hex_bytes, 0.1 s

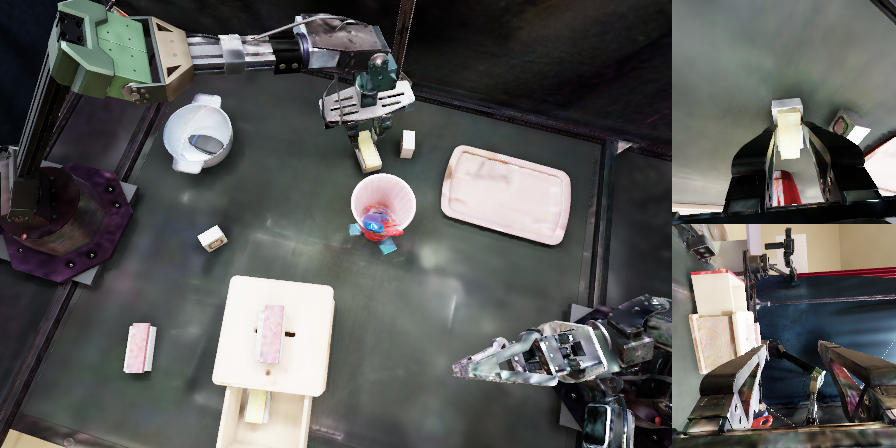R 146 497 3, -97 1 -24, -1 -100 0, 58. L 53 688 400, 3 100 -3, 97 -2 25, 24. Camera 723, 0 94 33, 100 0 0

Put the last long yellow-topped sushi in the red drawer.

8008008008008008000EA7FD80179F800800800CA9
